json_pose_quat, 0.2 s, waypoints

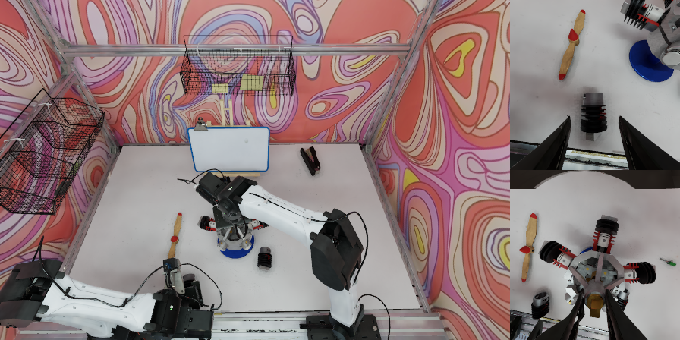R 276 8 150, 29 8 -95, 25 -97 0, 28. L 102 144 69, 65 4 -76, 20 -97 11, 61. Camera -124 -58 881, 64 0 -77, -1 -100 0
{"right": {"position": [0.276, 0.008, 0.150], "rotation": [0.020, -0.981, -0.122, -0.151], "gripper": 0.028}, "left": {"position": [0.102, 0.144, 0.069], "rotation": [0.018, 0.932, 0.112, 0.345], "gripper": 0.061}}

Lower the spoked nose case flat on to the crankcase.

{"right": {"position": [0.277, 0.006, 0.145], "rotation": [0.020, -0.980, -0.122, -0.154], "gripper": 0.000}, "left": {"position": [0.102, 0.145, 0.069], "gripper": 0.062}}
